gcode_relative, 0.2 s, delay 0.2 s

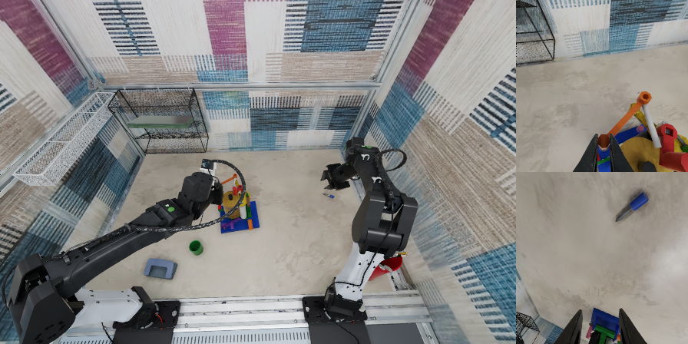R 416 -344 130, 25 30 -92, -91 -24 -33, 33. L 364 83 222, 84 -19 -52, -21 -98 1, 10. Camera -45 -60 794, 62 -1 -78, -3 -100 -1

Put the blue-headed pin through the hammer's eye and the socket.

T1 G91 G1 X2.3 Y-10.3 Z-6.4 A-1.8 B3.2 C-6.9 S33.8
T2 G91 G1 X0.0 Y0.0 Z0.0 A0.0 B0.0 C0.0 S0.0
